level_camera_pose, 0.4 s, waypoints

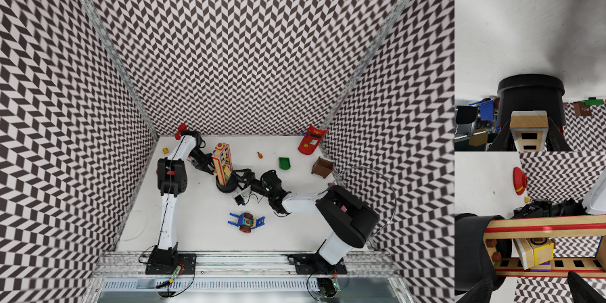R 36 665 377, -83 20 52, -16 -98 12, 79. L -82 729 452, 61 73 -32, 48 -2 88, 32. Camera 797, -1 78 63, 100 1 0
R509666344417520552484402512079 L479682363561573468548498588032

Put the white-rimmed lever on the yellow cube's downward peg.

R509665345417519552484402509080 L480684362559573467549500587071
